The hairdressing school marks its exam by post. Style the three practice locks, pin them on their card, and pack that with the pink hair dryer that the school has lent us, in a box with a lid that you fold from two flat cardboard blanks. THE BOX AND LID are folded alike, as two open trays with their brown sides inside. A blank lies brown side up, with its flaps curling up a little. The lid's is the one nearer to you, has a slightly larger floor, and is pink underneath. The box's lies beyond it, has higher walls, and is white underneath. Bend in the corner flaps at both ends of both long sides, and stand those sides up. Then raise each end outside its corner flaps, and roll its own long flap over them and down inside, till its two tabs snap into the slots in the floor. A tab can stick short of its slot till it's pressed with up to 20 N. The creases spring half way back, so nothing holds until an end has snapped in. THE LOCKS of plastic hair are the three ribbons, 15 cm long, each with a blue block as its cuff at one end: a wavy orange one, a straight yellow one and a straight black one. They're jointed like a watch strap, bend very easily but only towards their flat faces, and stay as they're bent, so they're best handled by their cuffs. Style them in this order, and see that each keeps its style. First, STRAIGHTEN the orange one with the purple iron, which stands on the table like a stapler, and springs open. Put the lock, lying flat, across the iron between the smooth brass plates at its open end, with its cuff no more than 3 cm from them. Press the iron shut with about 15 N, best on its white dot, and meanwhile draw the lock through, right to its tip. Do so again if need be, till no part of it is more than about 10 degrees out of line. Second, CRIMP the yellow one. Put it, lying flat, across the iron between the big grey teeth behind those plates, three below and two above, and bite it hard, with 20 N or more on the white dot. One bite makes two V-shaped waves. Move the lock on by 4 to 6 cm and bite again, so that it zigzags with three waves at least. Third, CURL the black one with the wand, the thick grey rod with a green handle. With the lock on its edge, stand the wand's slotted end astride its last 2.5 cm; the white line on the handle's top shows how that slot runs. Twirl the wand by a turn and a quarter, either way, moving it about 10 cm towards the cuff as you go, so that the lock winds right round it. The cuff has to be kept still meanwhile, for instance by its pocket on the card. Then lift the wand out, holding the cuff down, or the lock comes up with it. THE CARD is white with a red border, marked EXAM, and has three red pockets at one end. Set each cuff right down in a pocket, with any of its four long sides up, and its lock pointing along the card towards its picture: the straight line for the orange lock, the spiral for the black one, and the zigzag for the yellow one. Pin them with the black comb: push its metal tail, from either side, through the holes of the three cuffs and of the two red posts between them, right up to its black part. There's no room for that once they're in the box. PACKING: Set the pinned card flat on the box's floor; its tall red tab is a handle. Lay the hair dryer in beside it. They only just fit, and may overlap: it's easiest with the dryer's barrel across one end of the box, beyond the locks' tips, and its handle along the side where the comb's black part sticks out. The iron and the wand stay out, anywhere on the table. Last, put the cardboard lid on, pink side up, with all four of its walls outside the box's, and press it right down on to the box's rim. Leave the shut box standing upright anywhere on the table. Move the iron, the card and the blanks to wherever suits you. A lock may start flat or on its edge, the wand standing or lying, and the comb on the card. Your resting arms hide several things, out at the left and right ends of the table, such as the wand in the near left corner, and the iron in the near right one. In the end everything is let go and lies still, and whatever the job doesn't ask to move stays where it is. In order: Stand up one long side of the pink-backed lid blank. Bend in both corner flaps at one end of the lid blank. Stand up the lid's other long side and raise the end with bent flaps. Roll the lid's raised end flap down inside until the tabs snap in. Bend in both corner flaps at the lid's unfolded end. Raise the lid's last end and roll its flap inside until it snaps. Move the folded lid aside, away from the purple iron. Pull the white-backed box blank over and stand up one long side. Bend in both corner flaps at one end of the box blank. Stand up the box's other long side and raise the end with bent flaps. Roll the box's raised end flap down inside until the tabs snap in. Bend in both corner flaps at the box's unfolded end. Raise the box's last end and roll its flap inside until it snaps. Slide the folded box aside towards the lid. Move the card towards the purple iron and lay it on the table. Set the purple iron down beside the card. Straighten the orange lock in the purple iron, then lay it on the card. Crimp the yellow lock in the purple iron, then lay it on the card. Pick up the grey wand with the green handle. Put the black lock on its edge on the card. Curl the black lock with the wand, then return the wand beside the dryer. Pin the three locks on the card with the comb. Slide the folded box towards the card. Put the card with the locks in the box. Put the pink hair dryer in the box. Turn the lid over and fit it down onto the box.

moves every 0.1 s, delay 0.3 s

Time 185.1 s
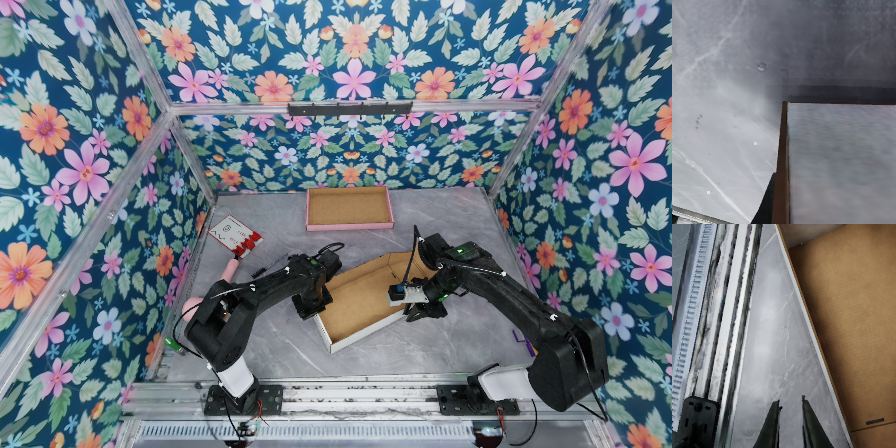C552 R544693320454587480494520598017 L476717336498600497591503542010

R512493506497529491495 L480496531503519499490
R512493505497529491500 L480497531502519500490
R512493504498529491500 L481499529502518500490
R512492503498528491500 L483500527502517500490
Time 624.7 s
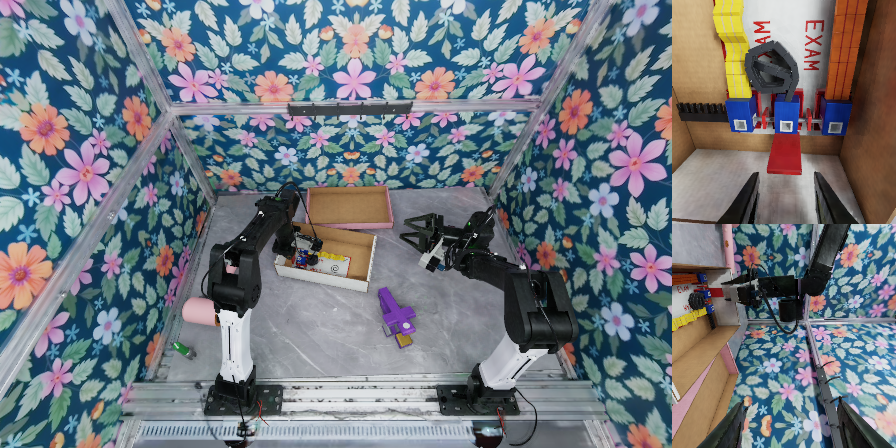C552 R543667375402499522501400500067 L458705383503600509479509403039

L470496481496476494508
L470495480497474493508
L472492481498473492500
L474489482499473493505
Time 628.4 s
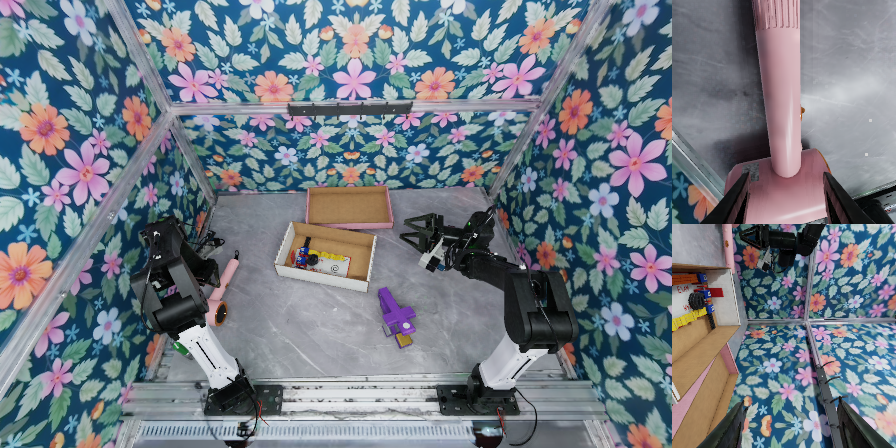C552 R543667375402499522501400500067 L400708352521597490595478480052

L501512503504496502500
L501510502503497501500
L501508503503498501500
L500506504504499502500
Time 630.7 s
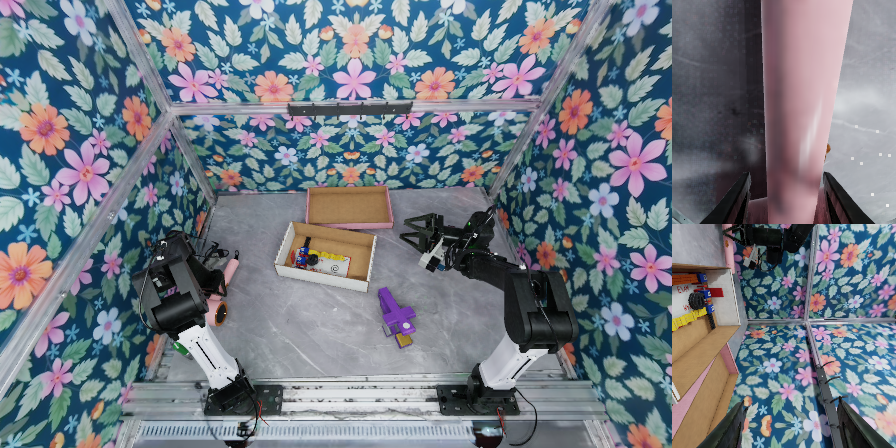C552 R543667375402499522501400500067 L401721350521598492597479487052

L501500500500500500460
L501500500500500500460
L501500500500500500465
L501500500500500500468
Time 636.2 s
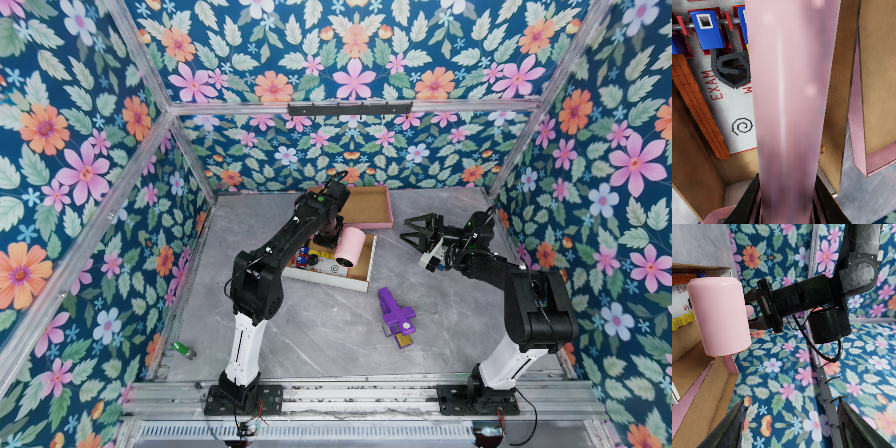C552 R543667375402499522501400500067 L494695386508596528530471591033

L508483515510493500490
L509483515510494500490
L507483514509495500490
L504484512508496500490
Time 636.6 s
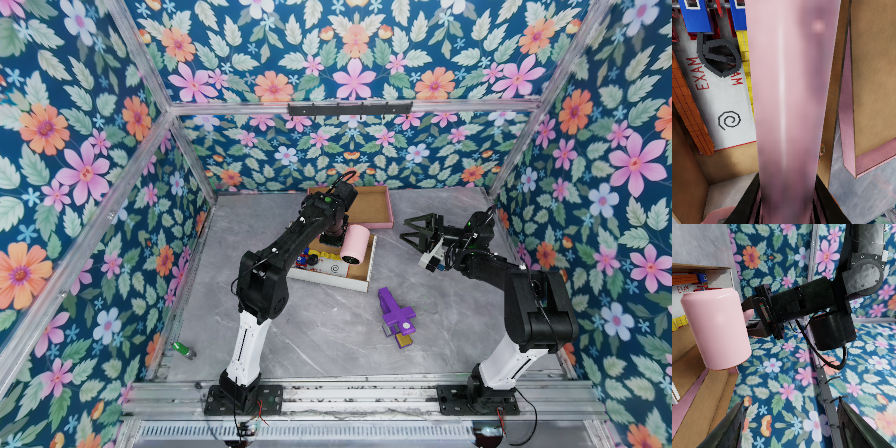C552 R543667375402499522501400500067 L498695387506595532525468591033

L501484511507497500490
L500485511507498500490
L500484511507498500490
L500485512508499500490
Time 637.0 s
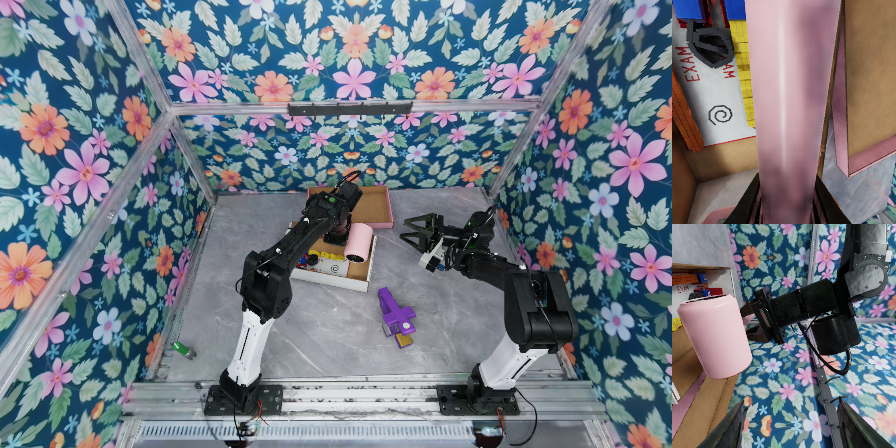C552 R543667375402499522501400500067 L499695387505594533523467592033

L500485512508499500490
L500485512508499500490
L501485512508499500490
L501485512508499500490
L501485511507499500490
L502485510507499499490
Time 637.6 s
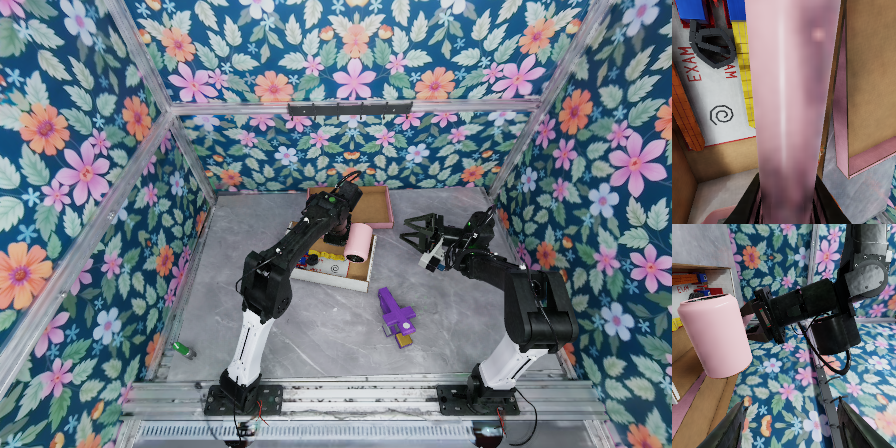C552 R543667375402499522501400500067 L499694388504594533522467592033

L502486509506499499490
L502487509506499499490
L502487509506499499490
L502487509506499499490
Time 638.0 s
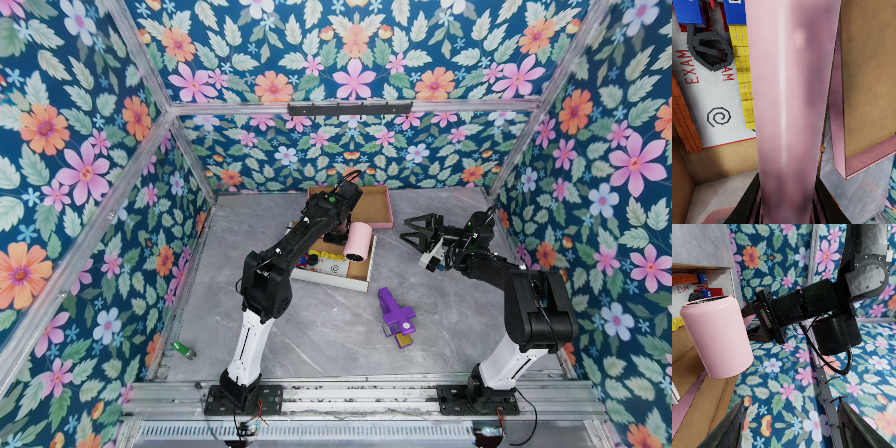C552 R543667375402499522501400500067 L499694388504594534522466591033

L502487509506499499490
L502487509506499499490
L502488508505500499490
L502491506504500499490
L501494503
L500497501
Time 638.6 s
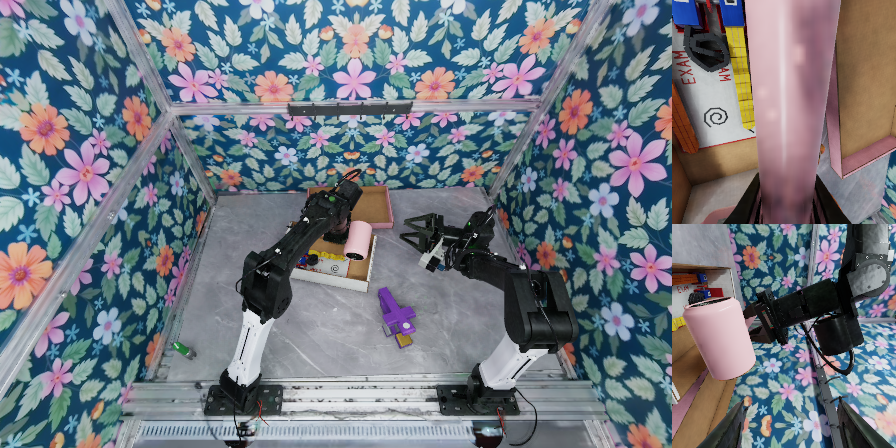C552 R543667375402499522501400500067 L499692389504593537522463591033

L500497501
L501497501
L501497501
L500497501
L501497501
L501498501
L500498501
L500498501
L500498501
L501506500500500501490
L501514500498500501490
L501522499497500501490
L501531498495500502490
L501536497493500502490
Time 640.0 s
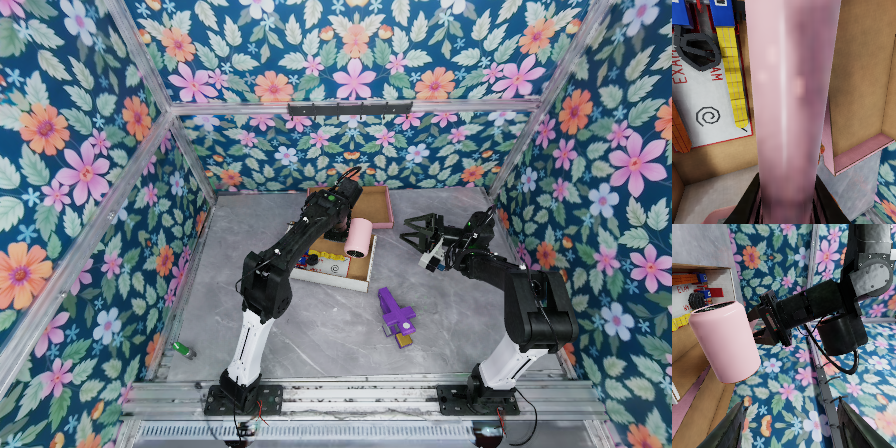C552 R543667375402499522501400500067 L499691390504592539521461590033

L501535498493500502490
L501533498493500501490
L500530497493500501490
L500530497492500501490
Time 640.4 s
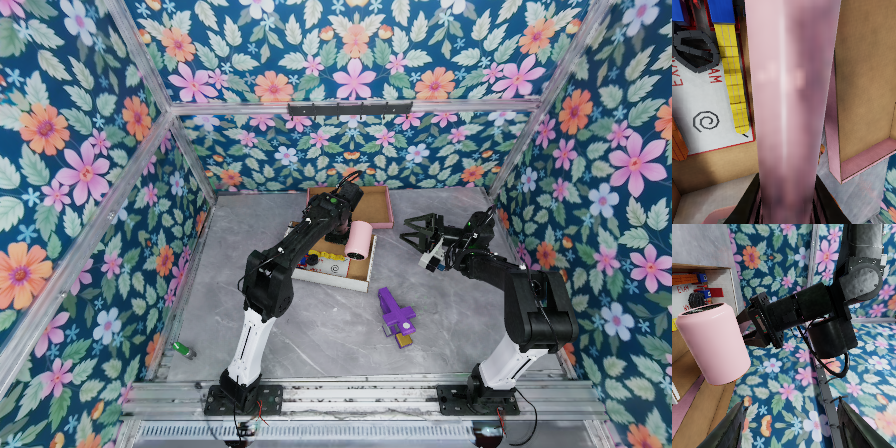C552 R543667375402499522501400500067 L499699391502593535522465591033

L499531496492501500490
L499530497492501500490
L500526497493501500490
L500524498493500500490
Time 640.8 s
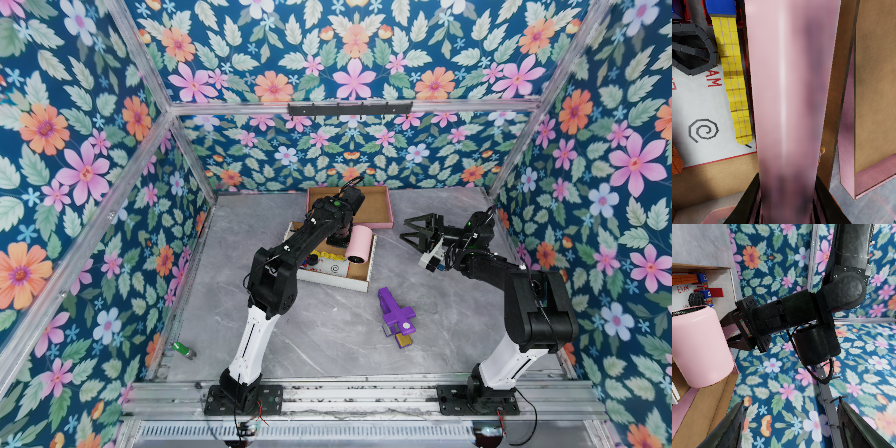C552 R543667375402499522501400500067 L500705391501595532522469592033

L499524499493500500490
L499520500494500499490
L498516499494500499490
L498511499495500499490
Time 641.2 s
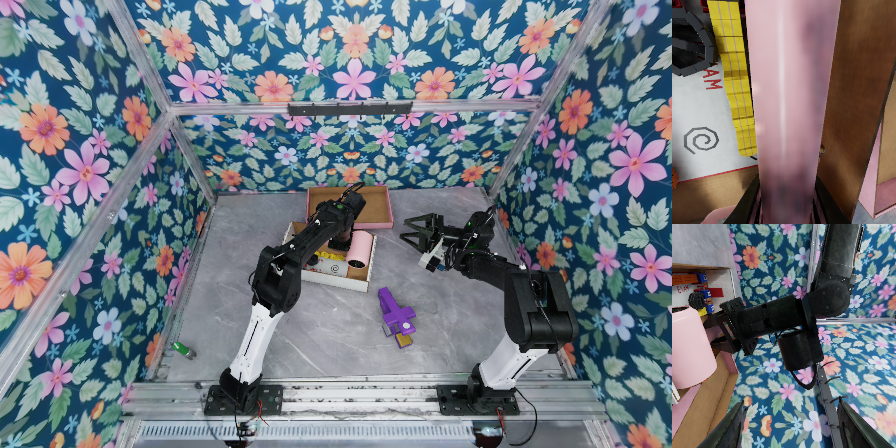C552 R543667375402499522501400500067 L501712391500596527523473594033

L499510499496501499490
L498512497496501499490
L498514496496501500490
L498516496496501500490
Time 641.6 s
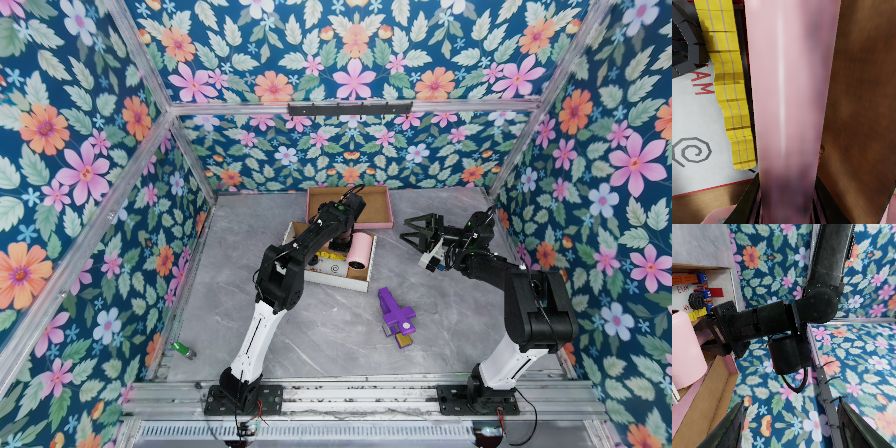C552 R543667375402499522501400500067 L501714392500596526522474594033

L497517495495501500490
L496516494495501500490
L496515493495501500490
L495514493495501501490
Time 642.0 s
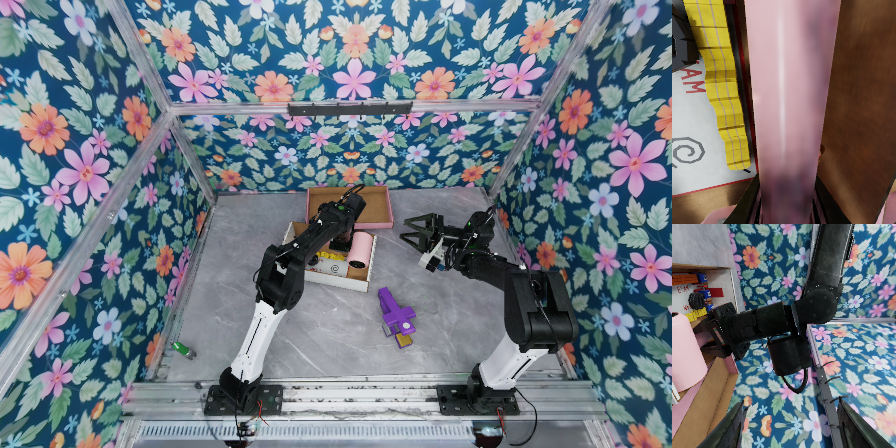C552 R543667375402499522501400500067 L501715393501596527522473594033

L495513493495501501490
L496512493495501501490
L495512493495501501490
L495512493495501501490
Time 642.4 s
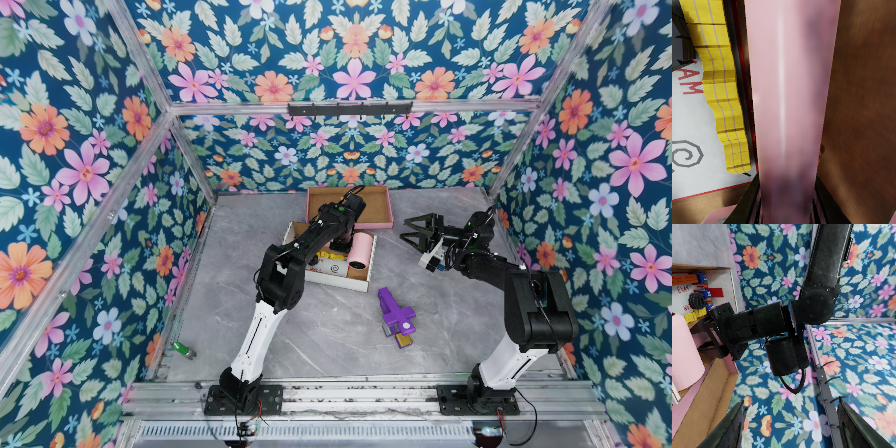C552 R543667375402499522501400500067 L501716393501596527522473594033

L495512493495501501490
L495512493495500501490
L495512493495501501490
L496511493495501500490
L496511494495501500490
L496510494495501500490
L497509494496501501490
L497509494496501501490
L497508494496501501490
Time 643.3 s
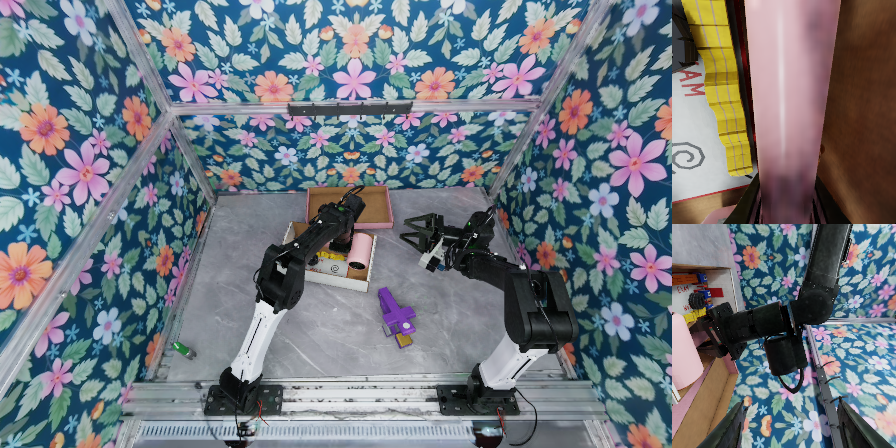C552 R543667375402499522501400500067 L501716393501597526522474594033

L497508494496501501490
L497509494496501501490
L497508494496501501490
L497508494496501501490
L497508494496501501490
L497508494496501501490
L497508494496501501490
L497507494496501501490
L498505495497501500490
L498503496
L498502497
L498502497
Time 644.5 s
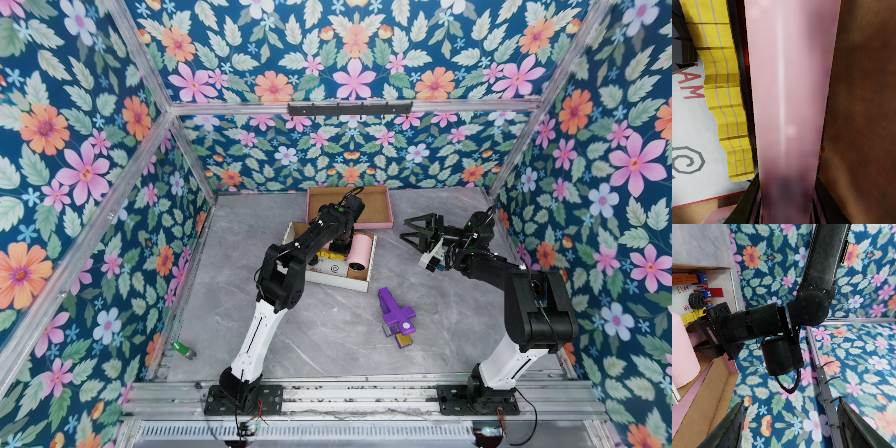C552 R543667375402499522501400500067 L501718392501597524522476594033

L498501497
L498501497
L498501497
L498501497
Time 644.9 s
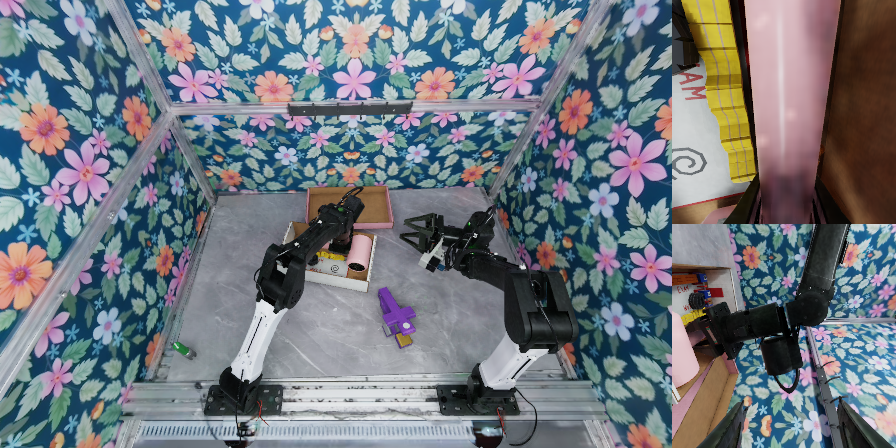C552 R543667375402499522501400500067 L501718392502597524522476595033

L498501498
L499501497
L498501497
L498501497
L498501497
L498501497
L498501497
L498501497
L499501498
L499501498499500501514
L499501498499500501506
L499501498499500501505
L498501498
L498501498
L498501498
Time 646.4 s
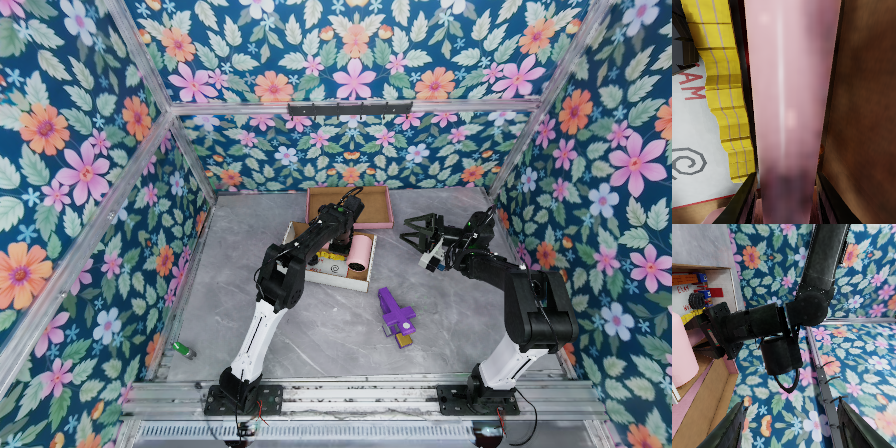C552 R543667375402499522501400500067 L501718392502597524522476595039

L498501498
L499491498501500501500
L499481498502500500500
L499472498504500500500
L499462500506500499500
L499448501510500498500
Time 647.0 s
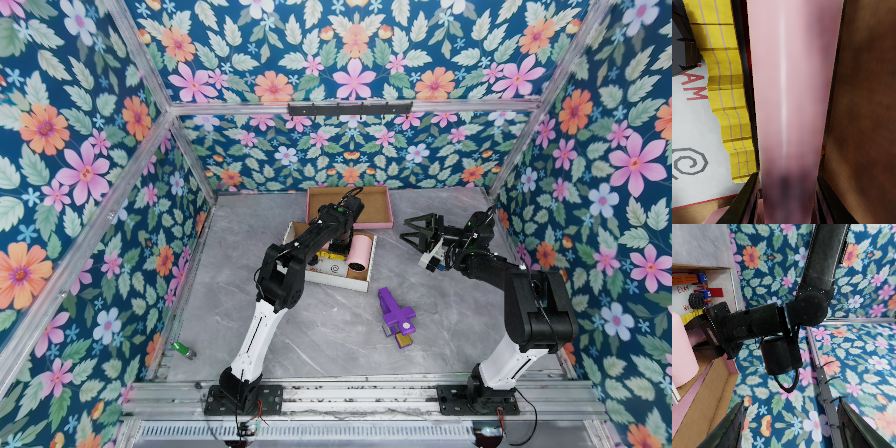C552 R543667375402499522501400500067 L500718391501597523522477595039

L499436503514500497500
L496437508516503499500
L493445512517506502500
L489463518515511506500
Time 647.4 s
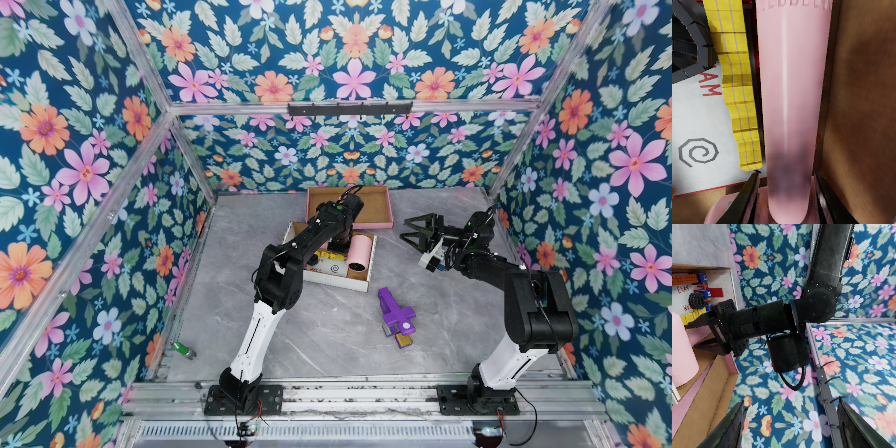C552 R543667375402499522501400500067 L500711391503596527522473594039

L485477522513514509500
L482484528512518512500
L478485534513520513500
L477486537513522514500
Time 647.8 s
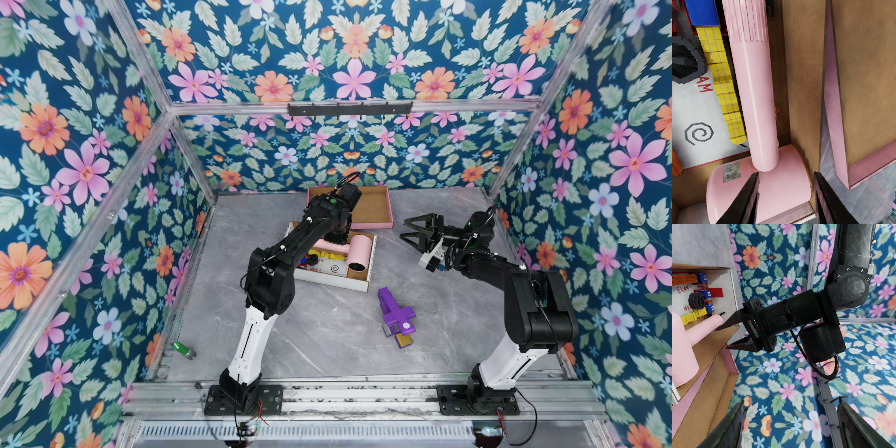C552 R543667375402499522501400500067 L499699394504593537531464588039

L479487539514523515500
L482488540514524515500
L484489541514524516500
L484491542513524516500
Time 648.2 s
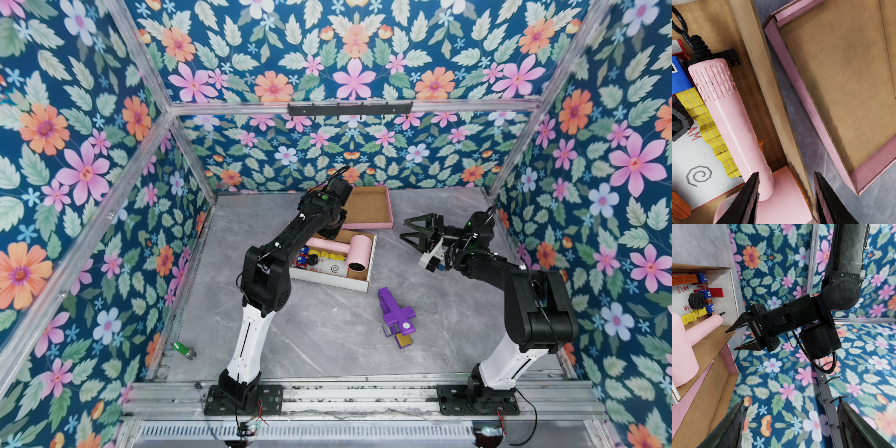C552 R543667375402499522501400500067 L490698403502590544555463575039

L483494543513523517500
L482494542513523518500
L482494542513522518500
L483492543513522518500
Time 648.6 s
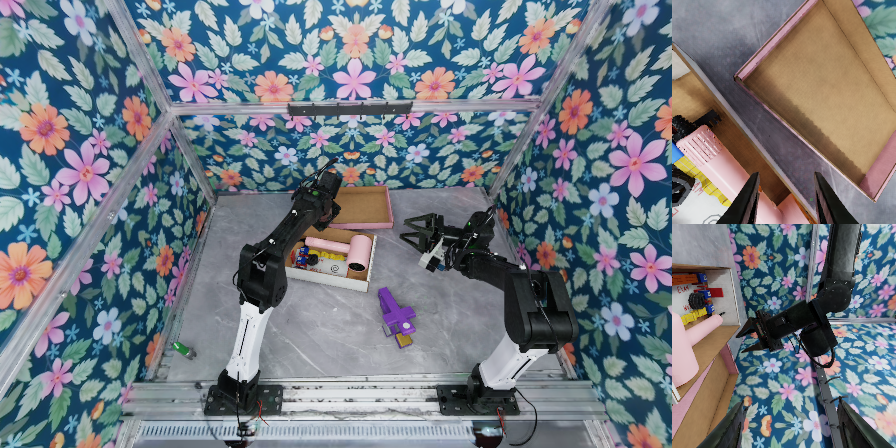C552 R543667375402499522501400500067 L485697411501587550573465559039

L483490544513522518500
L483490543513522519500
L483491542513521519500
L483493541513521519500
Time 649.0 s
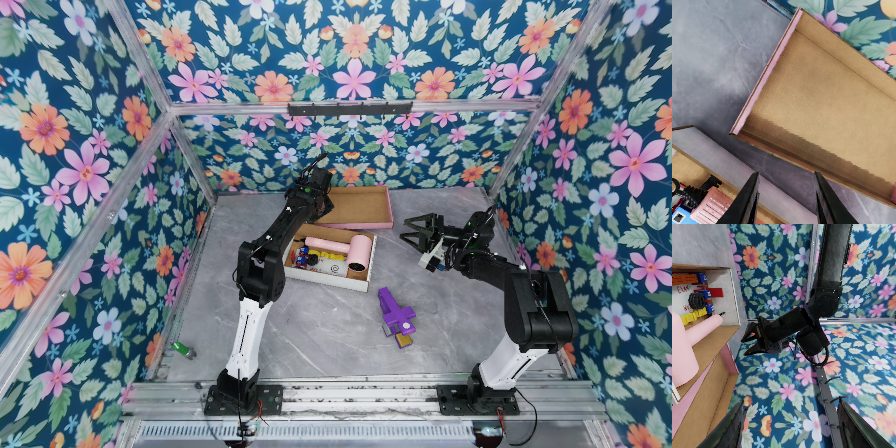C552 R543667375402499522501400500067 L478697422500583556590475536039

L484493540513520519500
L487497537512518516500
L490501535512516514500
L495509529511512510500
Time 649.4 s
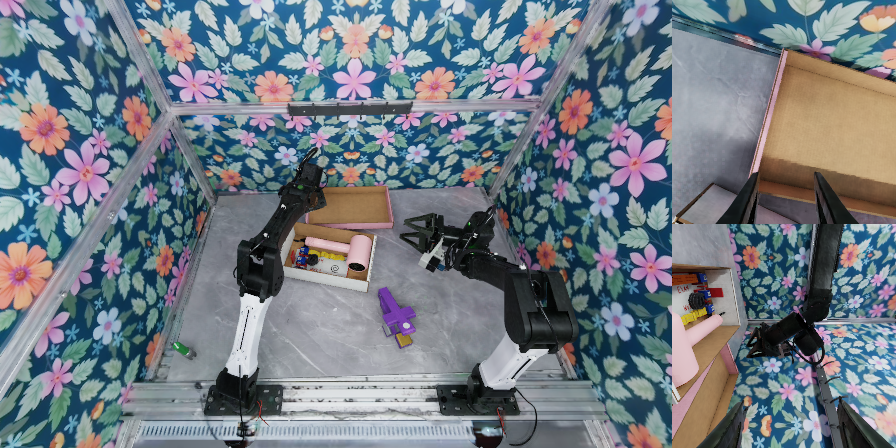C552 R543667375402499522501400500067 L471698430498579562598490516039

L499514523510509506500
L502517518508506503500
L504515515507504501500
L504506516508503500500
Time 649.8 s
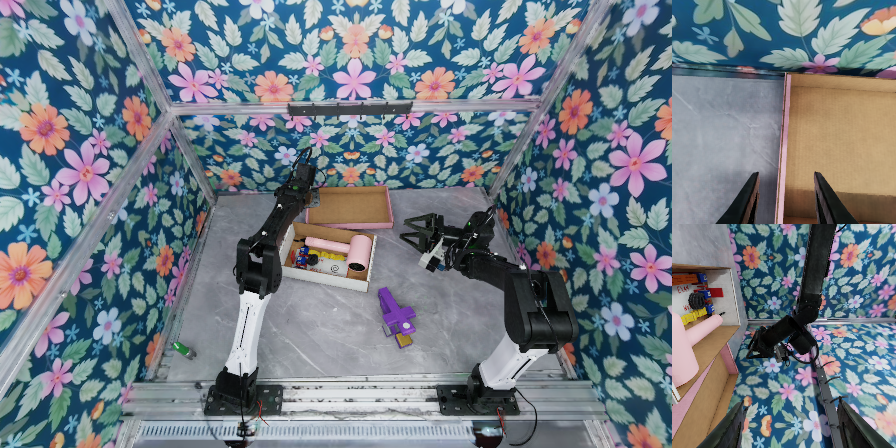C552 R543667375402499522501400500067 L468702435497575566600499505039

L504506515507502499500
L503507513506501499500
L503509512505500499500
L502511510505500499500
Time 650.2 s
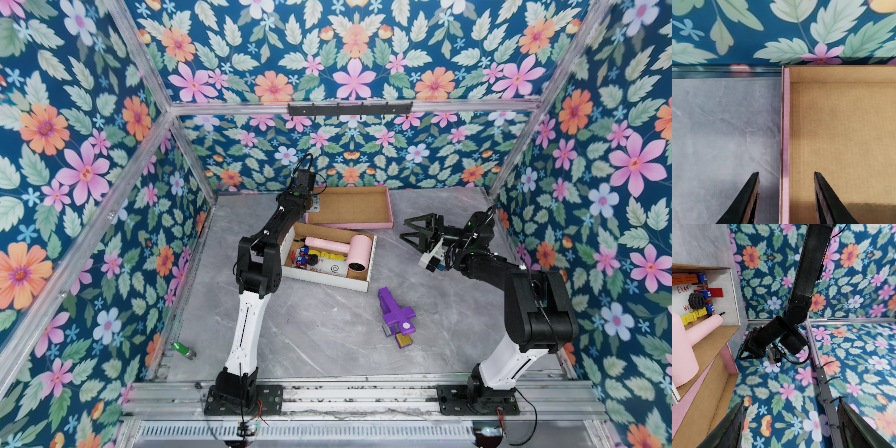C552 R543667375402499522501400500067 L469707436498575566600501501039

L502513510504500499500
L502512509504500499500
L502505510505500498500
L502502510505500498500
